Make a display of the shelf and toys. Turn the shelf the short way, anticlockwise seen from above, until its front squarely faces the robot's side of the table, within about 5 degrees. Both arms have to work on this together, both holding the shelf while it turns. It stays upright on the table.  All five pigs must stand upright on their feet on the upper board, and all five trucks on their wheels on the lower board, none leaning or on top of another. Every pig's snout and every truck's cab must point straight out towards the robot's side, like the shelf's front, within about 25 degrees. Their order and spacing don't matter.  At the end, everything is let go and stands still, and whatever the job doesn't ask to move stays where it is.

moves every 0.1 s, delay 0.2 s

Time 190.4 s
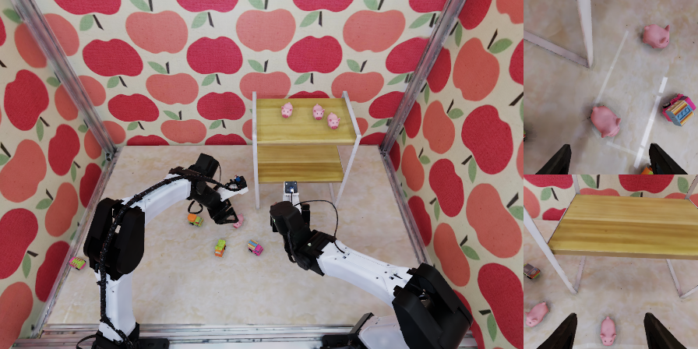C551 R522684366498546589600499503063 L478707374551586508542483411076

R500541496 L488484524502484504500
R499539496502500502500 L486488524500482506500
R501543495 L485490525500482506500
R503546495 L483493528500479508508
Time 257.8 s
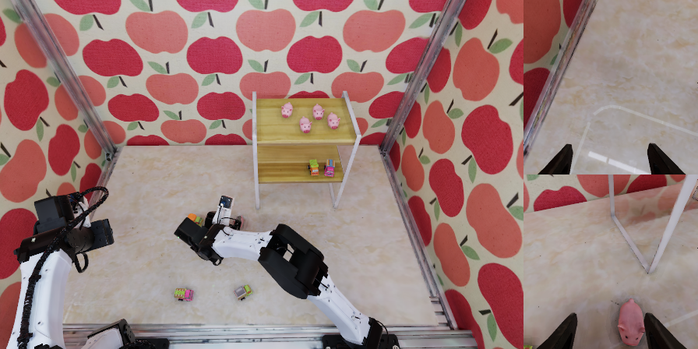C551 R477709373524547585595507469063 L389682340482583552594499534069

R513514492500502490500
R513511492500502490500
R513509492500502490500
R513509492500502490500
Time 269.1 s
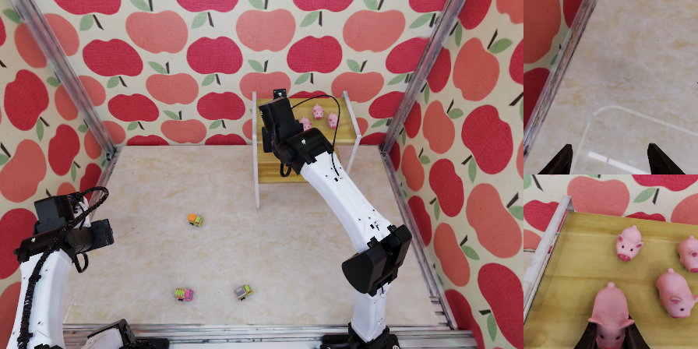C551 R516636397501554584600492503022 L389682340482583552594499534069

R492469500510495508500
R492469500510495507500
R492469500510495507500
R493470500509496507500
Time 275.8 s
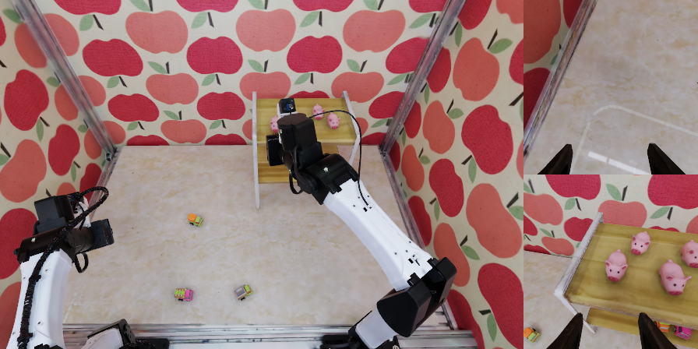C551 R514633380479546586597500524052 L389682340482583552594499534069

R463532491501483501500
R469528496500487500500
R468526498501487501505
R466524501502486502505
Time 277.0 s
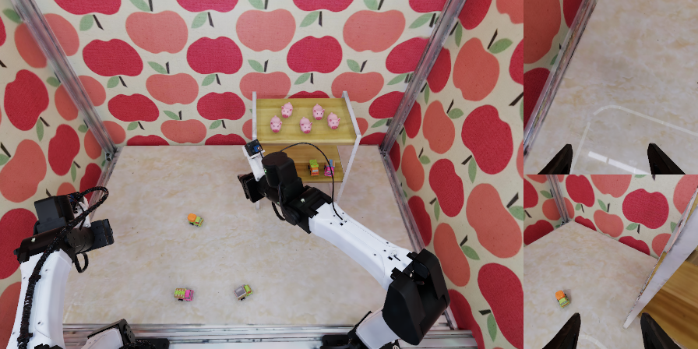C551 R491658375447546572581500559056 L389682340482583552594499534069

R461541500499483500500
R468538498498486499500
R468539496498486499505
R466537496499485500505
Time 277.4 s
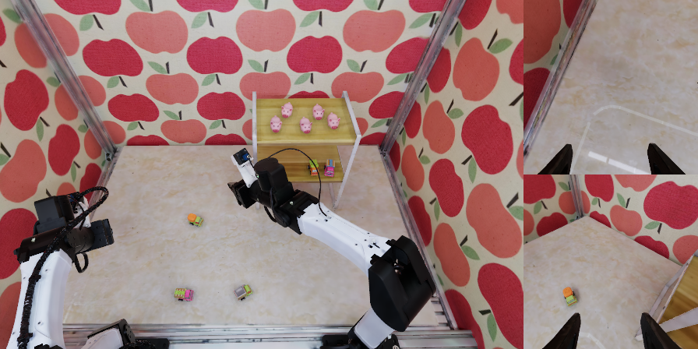C551 R483667375439546565573500569056 L389682340482583552594499534069

R462543496499483500500
R469540496498486499500
R469540495498486499500
R467537494499485500500
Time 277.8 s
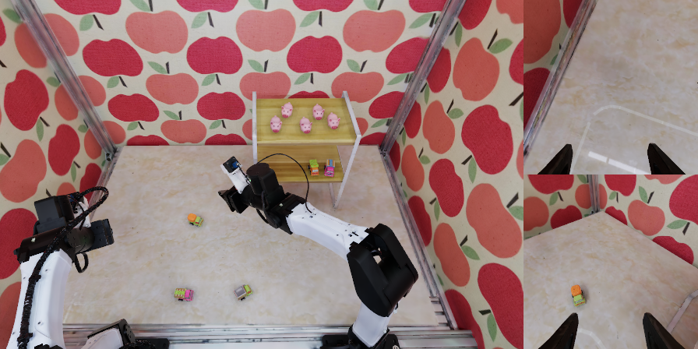C551 R476674376432545558565500576061 L389682340482583552594499534069

R462541495500483500500
R468535495499485500500
R467530496500485501500
R465524498501484502500
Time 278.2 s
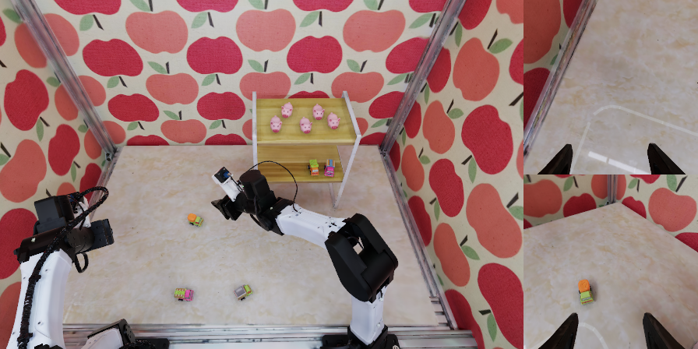C551 R468688375426548547554501584061 L389682340482583552594499534069

R460529498502482503500
R467528496500485501500
R472532493499486500500
R474529493499486501500
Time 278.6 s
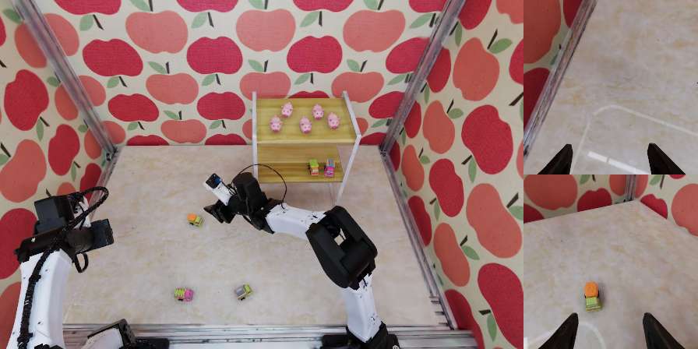C551 R461694376420546539544500590061 L389682340482583552594499534069

R474528495500486501500
R477530494499487501500
R483524493499490500500
R487521493499493500500
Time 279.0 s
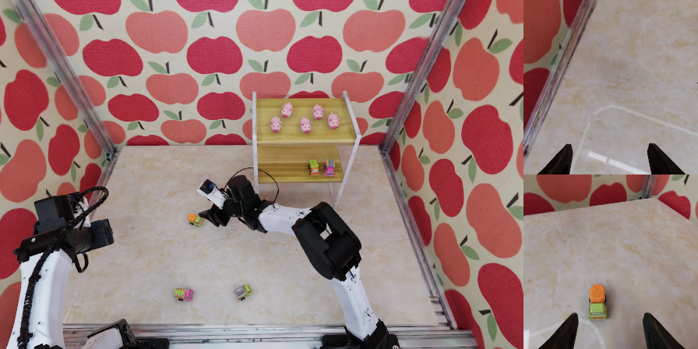C551 R455702376416546530533500594061 L389682340482583552594499534069

R489519493499495500500
R489520494499495500500
R490523494498496500500
R491524494497496500500
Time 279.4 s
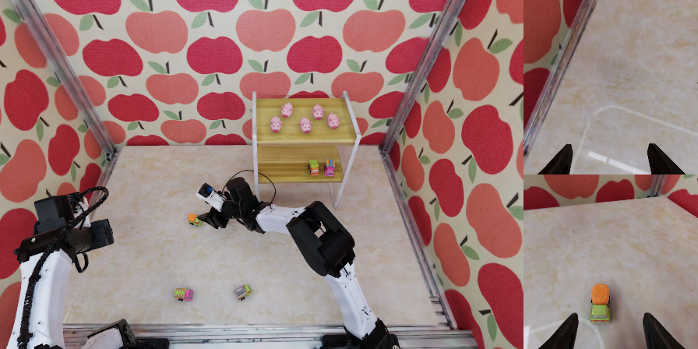C551 R454704375415545527530499595061 L389682340482583552594499534069

R492522494497496500500
R492522494497496499500
R493520494497497499500
R493518494498497499500
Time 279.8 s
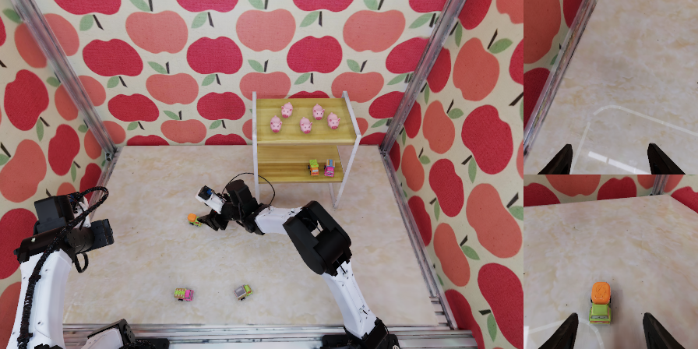C551 R453707375415545526529499596061 L389682340482583552594499534069

R493515494498497499500
R493515494498497499500
R494516494497497499500
R494516494497497499500
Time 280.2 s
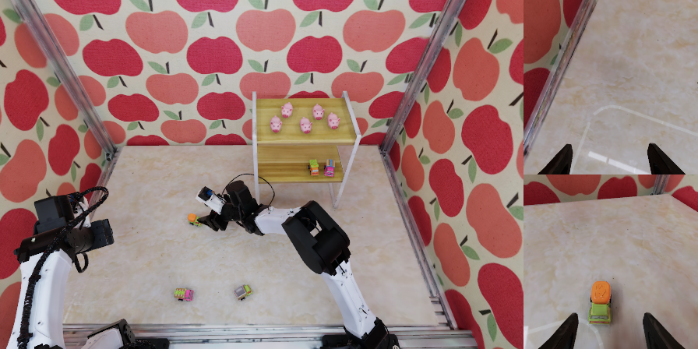C551 R453708375414544526529499596061 L389682340482583552594499534069

R494517494497497499500
R494517494497497499500
R494517493497497499500
R494517493497497499500
R494516493496497499500
R494517493496497498500
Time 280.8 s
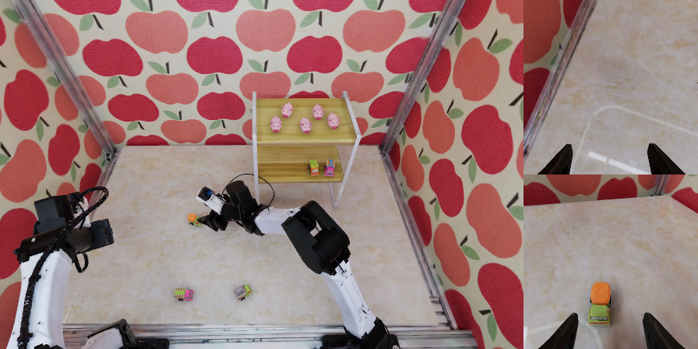C551 R453708375414544526529498596061 L389682340482583552594499534069

R495518493496497498500
R495517493496497498500
R495518493496497498500
R495517493496497498500
R495518493496498498500
R495518493496497498500
R495517493496498498500
R495517493496497498500
R495517493496498498500
R495518493496498498500
R495518493496497498500
R495518493496497498500
R495518493496498498500
R495517493496498498500
R495517493496498498500
R495518493496498498500
R495518493496498498500
R495517493496498498500
R495518493496498498500
R495517493496498498500
R495518493496498498500
R495518493496498498500
R495518493496498498500
R495517493496498498500
R495518493496498498500
R495515494496498498500
R496512496497498499500
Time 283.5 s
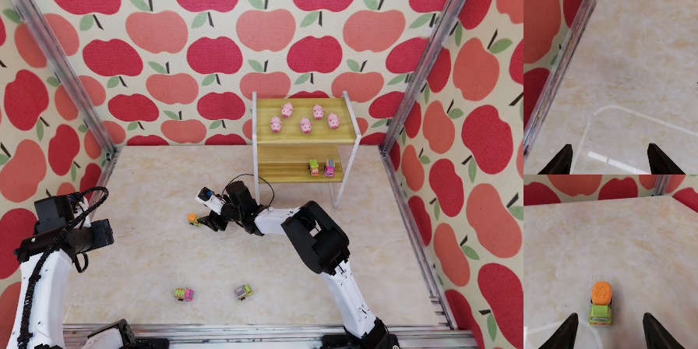C551 R452709375414544526528499596061 L389682340482583552594499534069

R497511496497498499500
R497511496497498499500
R497510496497498499500
R497510497497498499500
R497510497497498499500
R489518496497500499495
R482526496497502499495
R478532496497503499491
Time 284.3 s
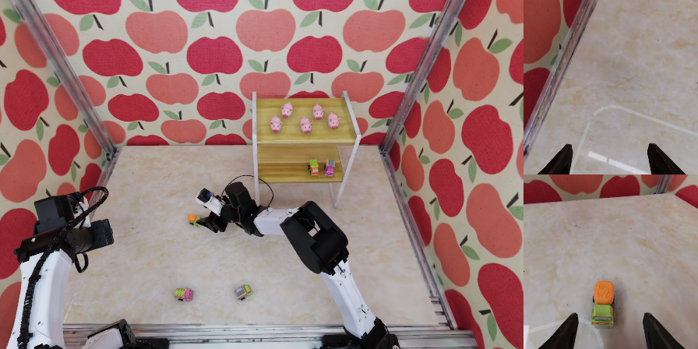C551 R452710374414544525528499596060 L389682340482583552594499534069

R479533498497504499491
R484527503498504499494
R488522508499504500500
R492514507
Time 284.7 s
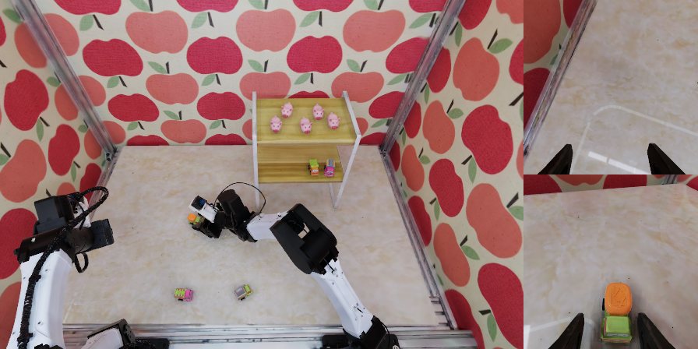C551 R446719372415546525528500596049 L389682340482583552594499534069

R495510504
R497508501499501500495
R497507501499501500495
R497507500498501500491
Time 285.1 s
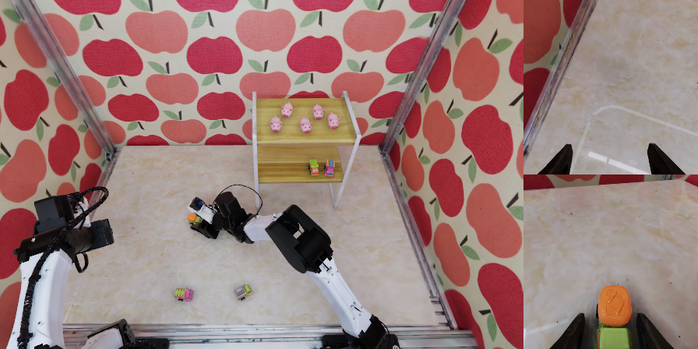C551 R445720374415546527530500596048 L389682340482583552594499534069

R497508500498501500491
R497508500498501500491
R497508500498501500491
R497508500498501499491
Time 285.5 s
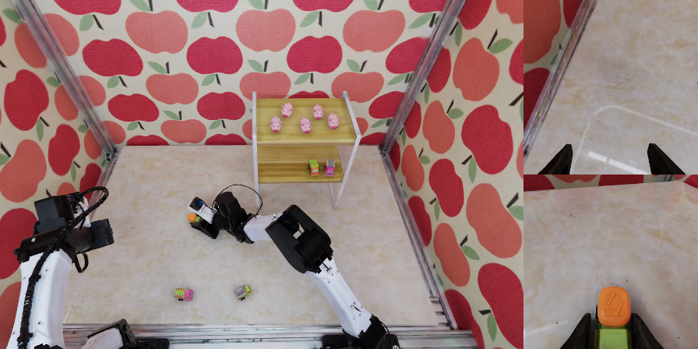C551 R444720374415545527530499595036 L389682340482583552594499534069

R497509500498501499491
R498509499498501499491
R499509499498501499495
R499509499498500499495
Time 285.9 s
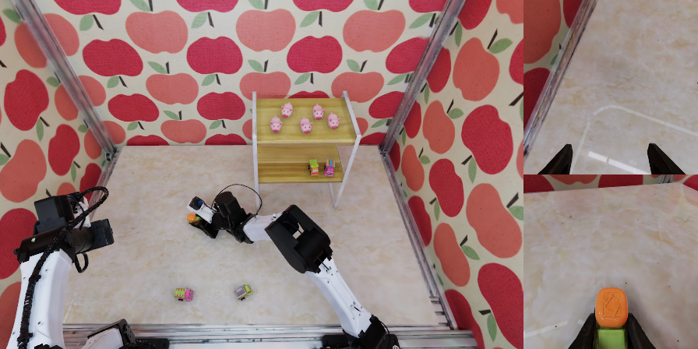C551 R444720374415545527530499595028 L389682340482583552594499534069

R499509499498500499495
R499509499498500499506
R499493499498503499500
R500478499498505499500
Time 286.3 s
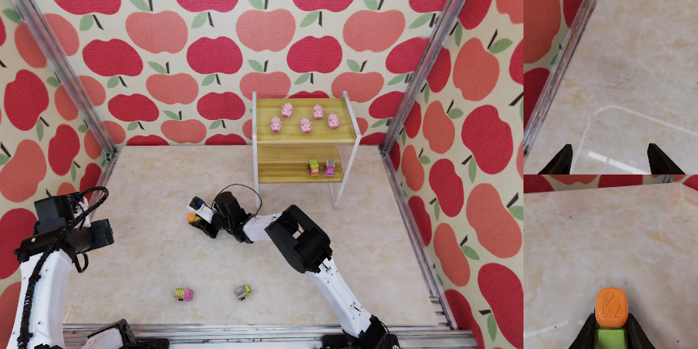C551 R444720374415545527530499595028 L389682340482583552594499534069

R515461498499513500500
R531445496500520500500
R542444496501522501500
R543452500502522502500
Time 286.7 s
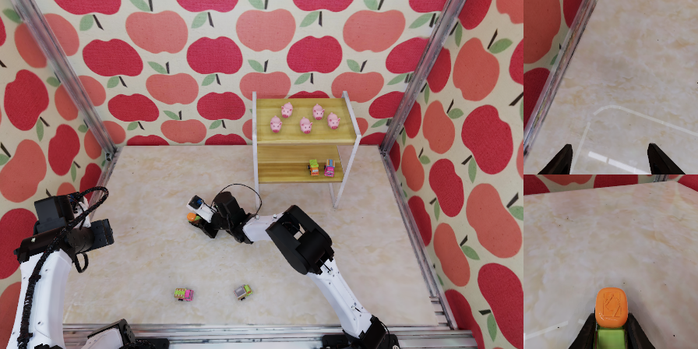C551 R447714373418546534538500593028 L389682340482583552594499534069

R543468501501521501500
R535486501500516500500
R536486501500516501500
R538480501501516502500
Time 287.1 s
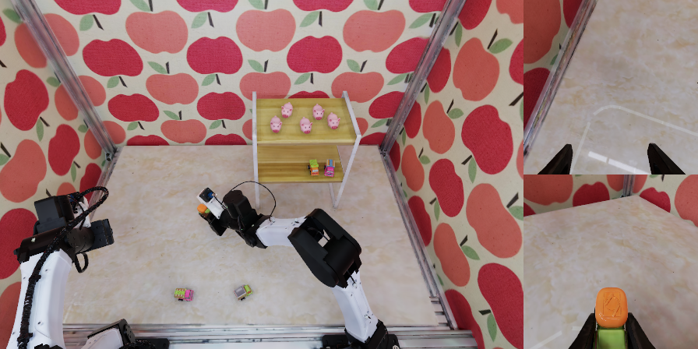C551 R459702371425545549554499584028 L389682340482583552594499534069

R545473500502518503500
R537472504503516503500
R538473505503517503500
R541477504502517503500
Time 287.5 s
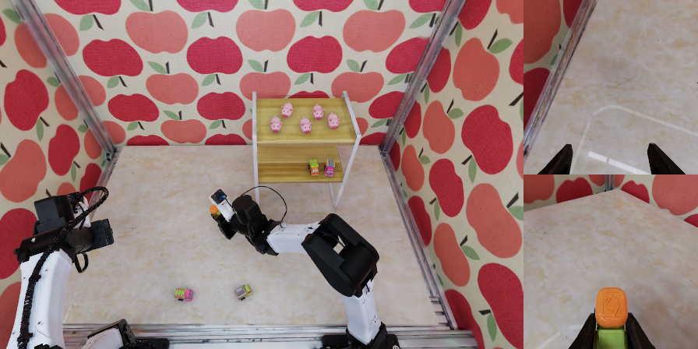C551 R468699370431545556563499578028 L389682340482583552594499534069

R548480500501519502500
R540482502501516502500
R540481501502516501500
R543485500500517500500
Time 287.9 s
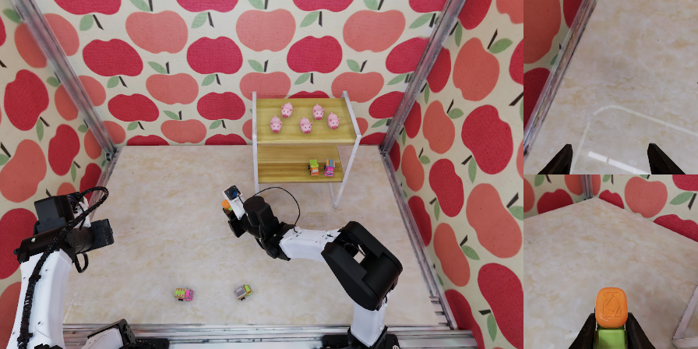C551 R480691370440541568574498567028 L389682340482583552594499534069

R551487497499519500500
R543490499499516500500
R544490498499517500500
R546493498498517499500
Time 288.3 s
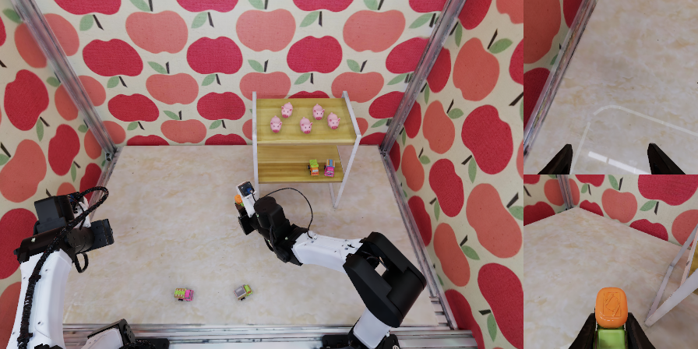C551 R490683370449538577583499556028 L389682340482583552594499534069

R552492495498519498500
R544494497498516498500
R544494496498517499500
R546497496497518498500
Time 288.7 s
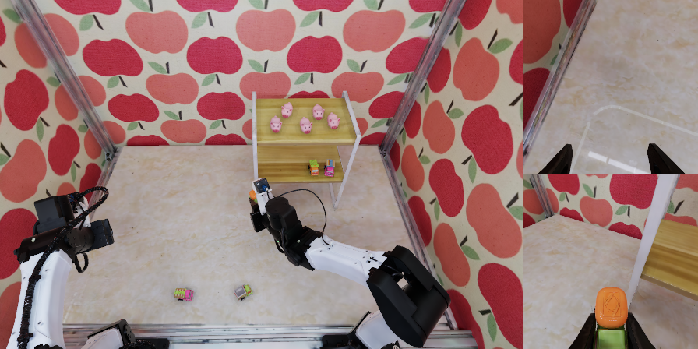C551 R501677369459536584590499544028 L389682340482583552594499534069

R553496494497519498500
R544497495497516498500
R545497495497517498500
R546500495496517498500
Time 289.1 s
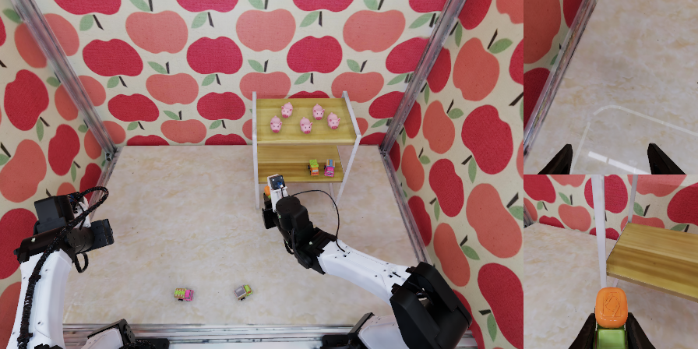C551 R511673369470534589595500532028 L389682340482583552594499534069

R553498496497519498500
R545499496497516498500
R540503501497515498500
R534507505496514498500
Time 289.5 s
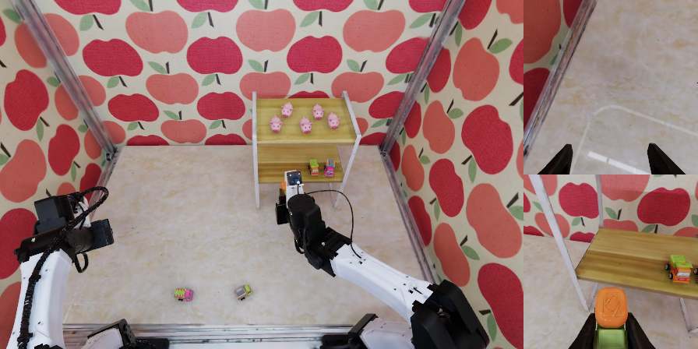C551 R524667369484533593599501517028 L389682340482583552594499534069

R533506509496514498500
R528503509497512498500
R519502511498509499500
R512501512499506499500
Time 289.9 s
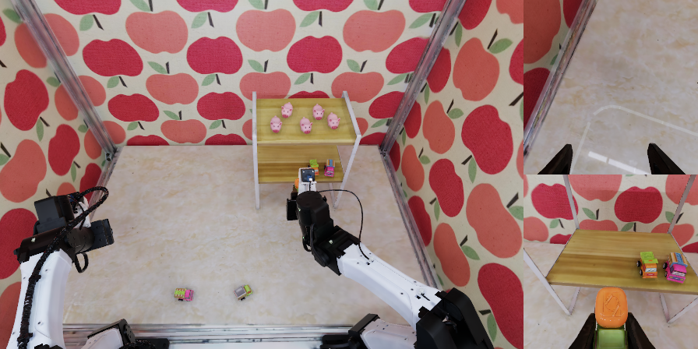C551 R532668371494535593600500506028 L389682340482583552594499534069

R508502512499504499500
R506501512500503500500
R504498512
R503496512
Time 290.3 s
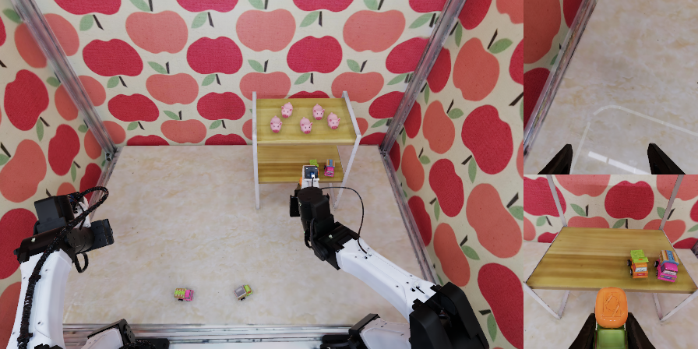C551 R534670374498537593600499503028 L389682340482583552594499534069

R502494513
R501493510
R501492508
R501492505
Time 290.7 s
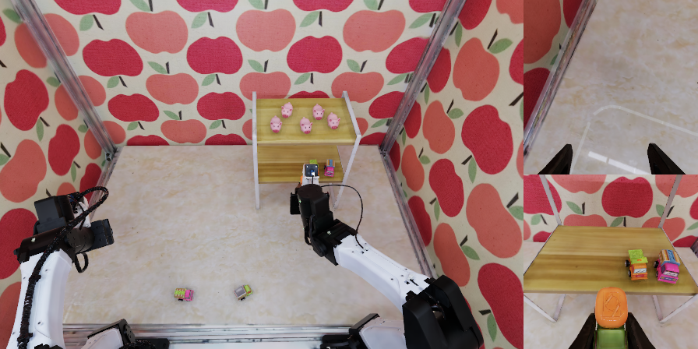C551 R535671376499538593600499501028 L389682340482583552594499534069

R501492505
R501493505
R502493505
R502493504
R502493504
R502494504
R502494504
R502494504
R502494504
R502494504
R501494504
R500496503
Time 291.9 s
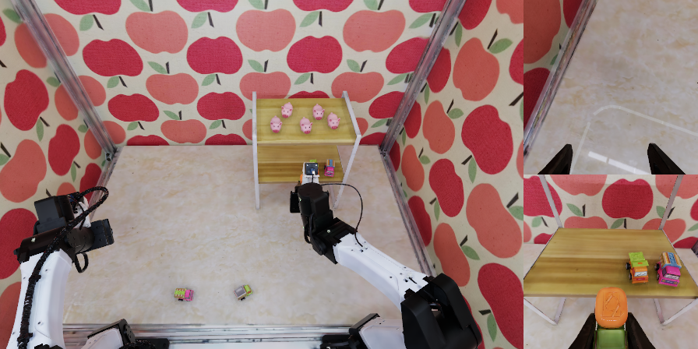C551 R535670377499537593600500501028 L389682340482583552594499534069

R500498501
hold
hold
R500502511
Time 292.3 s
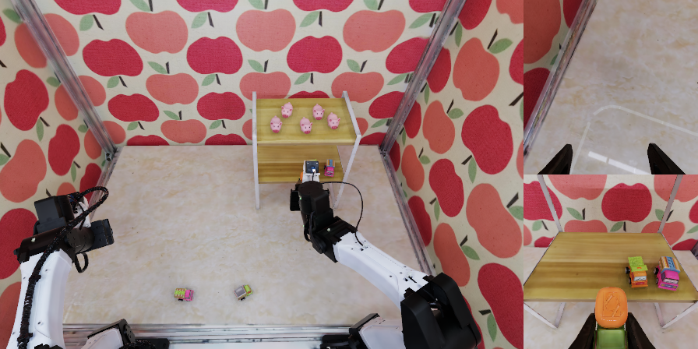C551 R535669378499536593600501501028 L389682340482583552594499534069

R499504522
R499509533
R498512537
R498512534
R497510531
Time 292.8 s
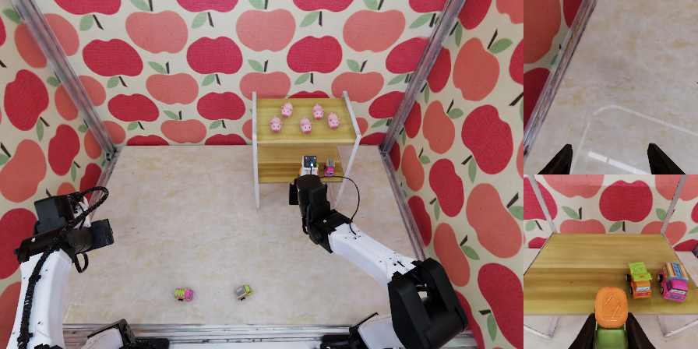C551 R535673387501537593600499499028 L389682340482583552594499534069

R497506526
R497504523
R497504517
R498506512
